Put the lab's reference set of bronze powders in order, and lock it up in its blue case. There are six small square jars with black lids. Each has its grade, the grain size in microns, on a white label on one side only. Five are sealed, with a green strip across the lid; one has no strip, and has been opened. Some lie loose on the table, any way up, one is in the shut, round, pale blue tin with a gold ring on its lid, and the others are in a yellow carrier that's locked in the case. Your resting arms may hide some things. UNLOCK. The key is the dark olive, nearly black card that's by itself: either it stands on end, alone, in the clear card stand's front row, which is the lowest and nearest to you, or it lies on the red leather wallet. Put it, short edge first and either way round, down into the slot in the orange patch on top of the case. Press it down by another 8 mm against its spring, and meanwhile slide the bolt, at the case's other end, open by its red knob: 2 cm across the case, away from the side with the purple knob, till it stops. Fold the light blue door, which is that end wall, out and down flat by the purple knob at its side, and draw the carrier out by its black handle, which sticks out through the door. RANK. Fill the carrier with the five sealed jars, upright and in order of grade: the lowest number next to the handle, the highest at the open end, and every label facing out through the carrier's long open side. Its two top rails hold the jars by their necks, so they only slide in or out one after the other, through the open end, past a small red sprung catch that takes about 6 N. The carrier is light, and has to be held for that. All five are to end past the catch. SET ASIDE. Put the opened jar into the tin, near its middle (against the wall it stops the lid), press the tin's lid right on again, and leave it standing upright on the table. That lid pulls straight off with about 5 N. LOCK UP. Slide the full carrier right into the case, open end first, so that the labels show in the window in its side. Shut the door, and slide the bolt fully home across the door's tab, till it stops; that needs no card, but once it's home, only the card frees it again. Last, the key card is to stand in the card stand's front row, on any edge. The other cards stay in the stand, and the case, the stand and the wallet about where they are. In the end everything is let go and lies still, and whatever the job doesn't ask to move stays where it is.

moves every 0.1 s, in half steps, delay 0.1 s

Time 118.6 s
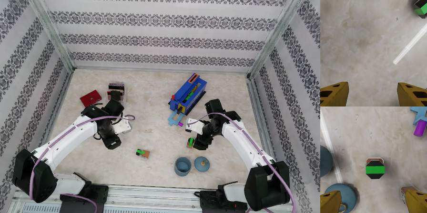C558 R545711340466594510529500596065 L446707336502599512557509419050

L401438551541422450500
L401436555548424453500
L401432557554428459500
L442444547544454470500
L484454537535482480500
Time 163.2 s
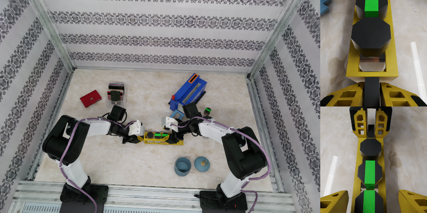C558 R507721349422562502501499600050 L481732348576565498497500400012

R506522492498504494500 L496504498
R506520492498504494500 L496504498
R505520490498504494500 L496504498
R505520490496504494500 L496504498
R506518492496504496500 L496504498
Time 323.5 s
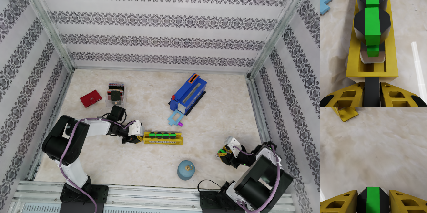C558 R576725329441564549563500578030 L481732349576565498498501400012

R500500498498500500471
R500486498
R500472498
R478454509498490500490
R459436520500480498490
R422446540502462498490
R397468551500452500490
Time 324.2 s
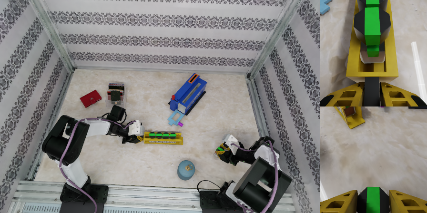C558 R571721331436564543555499583030 L481732349576565498498501400012

R383488560498444500490
R390496576502446498490
R394494590508446498490
R393492596514446497490
R432492572514466497490
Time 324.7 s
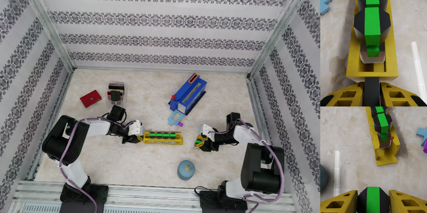C558 R545720340423564507514506599030 L481732349576565498498501400012

R470490546514484499490
R501488524510498499490
R507488522510502499490
R507488522510502499490
R507488522510502499490
R507488522510500499490
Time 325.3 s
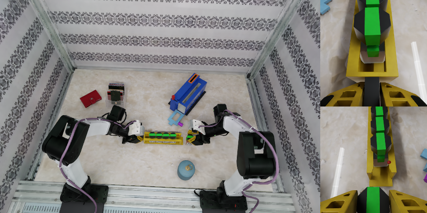C558 R537721345423564499503504600030 L481732349576565498498501400012

R505490518508500500490
R503496510
hold
hold
hold
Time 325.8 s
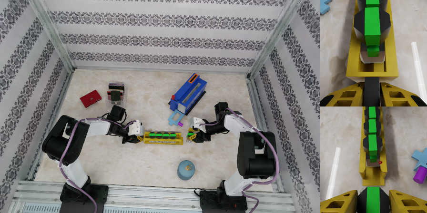C558 R538719347423564502503501600030 L481732349576565498498501400012

R490506501
R482510501
R476512499
R474514495
R480516491494502498490
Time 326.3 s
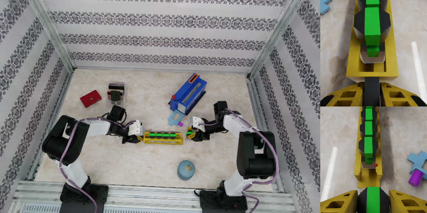C558 R537719349423564504502497600030 L481732349576565498498501400012

R485522489492504498490
R487526489492504498490
R487528489492502498490
R487526489492502500490
R491522488492502500490
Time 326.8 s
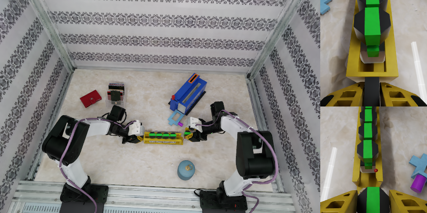C558 R534721349423564504503497600030 L481732349576565498498501400012

R493518486492502500490
R493516486492502500490
R493514484492500498490
R493514484492500498490
R495512486492500498490
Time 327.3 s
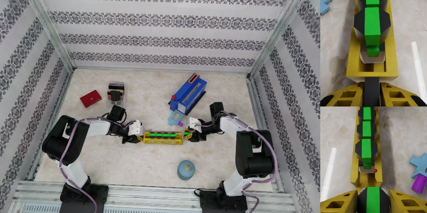C558 R534722349423564504503497600030 L481732349576565498498501400012

R497508490
R500506496
hold
hold
hold
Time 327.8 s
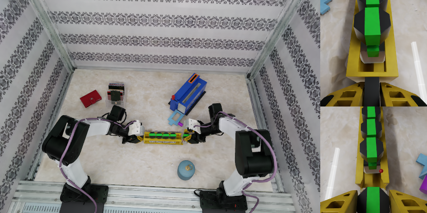C558 R533723348424564502504501600030 L481732349576565498498501400012

hold
R498504500
R498506500
R496510500
R496512500
R496508502
R498506500
R490506499
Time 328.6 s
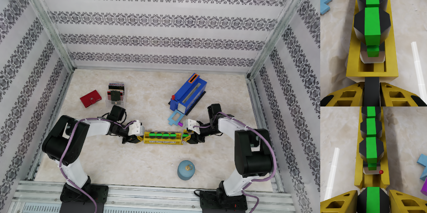C558 R532724348423564502503500600030 L481732349576565498498501400012

R480506499
R474506499500498502490
R472504499
R472500499500498506490
R470494500503494512490
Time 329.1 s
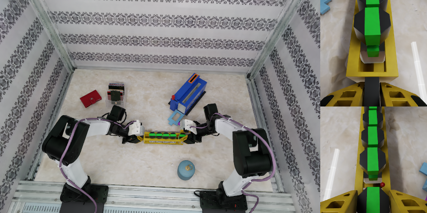C558 R529724348423564502502500600030 L481732349576565498498500400012

R466492500503494514490
R464490500503494514490
R464488500503494514490
R466490502503496512490
R464490502505496510490
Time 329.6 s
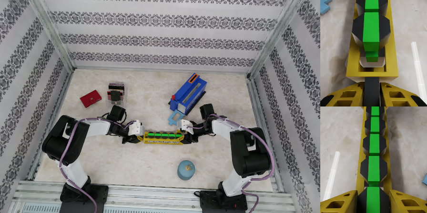C558 R524724348421561501500499600030 L481732349576565498498500400012

R464492502505496510490
R468492504502498508490
R472494503
R474492503502498506490
R476492503504496506490
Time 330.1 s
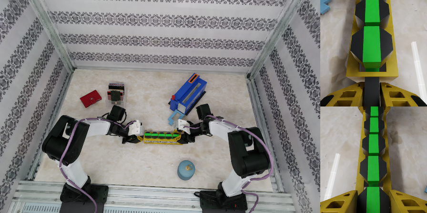C558 R520724348421561501501500600030 L481732349576565498497501400012

R478492501506494506490
R480492503506494508490
R480492503506494508490
R480492503506494508490
R480492501506494508490
R480492503506494508490
R480492501506494508490
R490496503504500500518
R500502502499504490518
R508492502499504490516
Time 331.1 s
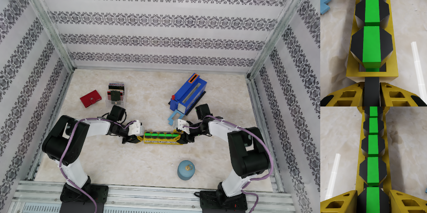C558 R520724348421561501501501600030 L481732349576565498497501400012

R522480505502506492500
R540452506502504496500
R552424505504502498500
R558398505506506496500
R554388497506506496500
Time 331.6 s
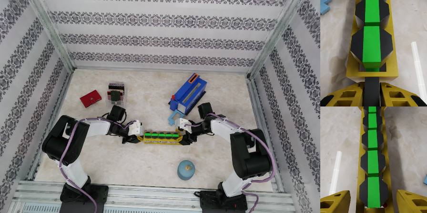C558 R524721348423564502504503600046 L481732349576565498497501400012

R575406480493530484500
R601430473483554473500
R622448468474578467500
R630462465470590467500
R632476461468596470500
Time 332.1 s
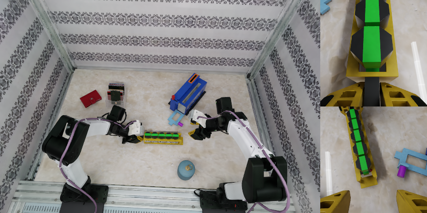C558 R538705349430570518525500597046 L481732349576565498497501400012

R632482463469600474500
R630482465473604477500
R630480465477606479500
R628478465481608483500 L502488500500500498490
R628474465485608485500 L502476500
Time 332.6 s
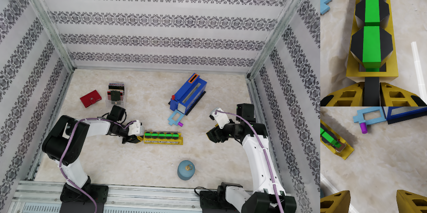C558 R564699344464582543580504559046 L481732349576565498497501400012

R593480473491578488500 L502450500500502494490
R559484481495548490500 L500426500499500490490
R532486490500524492500 L500402502501500486490
R522486493502516492500 L509382510505502482490
R520484495502512492500 L517364519509502476490
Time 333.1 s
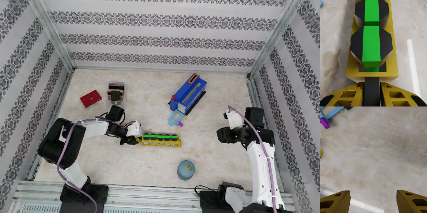C558 R576698341483586548596504527046 L479731346574567496498496400012

R518484495504508494500 L526348529512504467490
R512484495504506494500 L540348530518492461490
R508484500504502496500 L552348529524482457490
R504486502 L567356527528468455490
R502492504 L577370522530458452490
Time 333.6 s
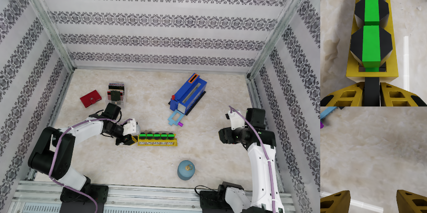C558 R578697339488587548597501522046 L474724343568573496506490401012

L585380526532452452490
L588376540536446452490
L591366555540442452490
L587366560542436452490
L583368562540430452490
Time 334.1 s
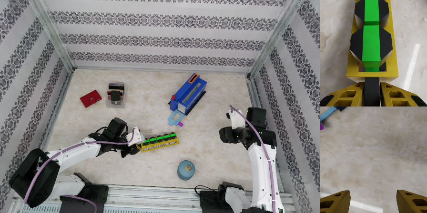C558 R578696340488586549598501522046 L479724333562576518535494406012

L579368560540426452490
L577368560538422452490
L575368558537420450490
L571370558535416448490
L573370558535414446490
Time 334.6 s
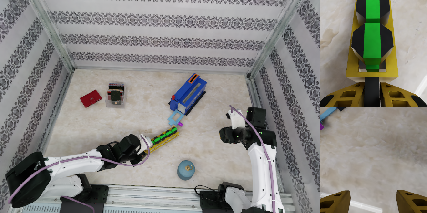C558 R578696340488586549597500522046 L484724329547577544561507421012

L571368562531432442490
L567366565529448440490
L565364563527464439490
L573364560527474439490
L581364556525480437490
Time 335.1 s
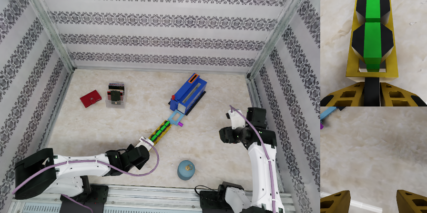C558 R578696340488587549597500523046 L483725329531575559578516439012

L585362554525484437490
L587366552525486439490
L582376546525490443490
L570394536523494449490
L557416527520498455490
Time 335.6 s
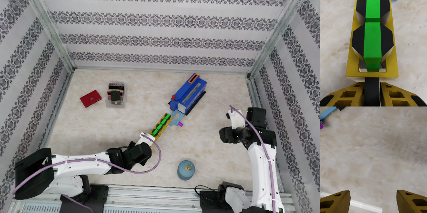C558 R578696340488587549597500523046 L487718333533569564583511445012

L549432521516500463490
L545442518514502467490
L541452514513502471490
L537458512511502475490
L533462510509502478490
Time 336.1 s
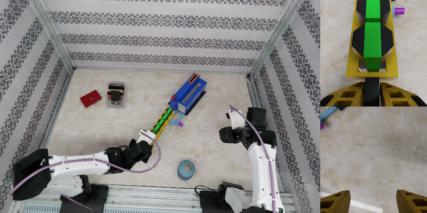C558 R578696340488587549597501523046 L489713334537564567585506447012

L527468511507502482490
L520474507505502486490
L516480505505502490490
L512486503504502494490
L508492502
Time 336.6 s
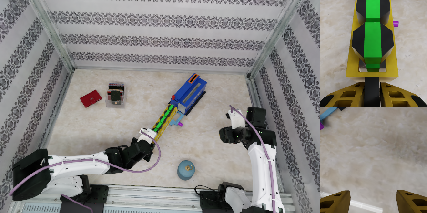C558 R578696340488587549597501523046 L492709336542558569585501447012

L504496500
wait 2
L500504498
L500504498
L496524502496502502490
L494544506494502504490
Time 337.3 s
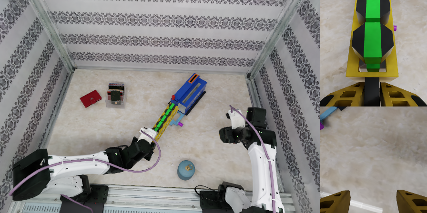C558 R578696340488587549597501523046 L493708336544557570585500447012

L492564506492502504490
L490588505490502509490
L486608495487504513490
L483614487485506515490
L485604483485508513490
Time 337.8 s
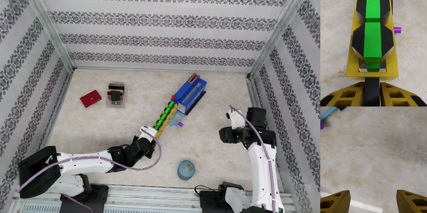C558 R578696340488587549597501523046 L494713339542556571586500449012

L489592485488506509490
L493584484490506507490
L491584484490506507490
L487572483490506507490
L483560481490506507490
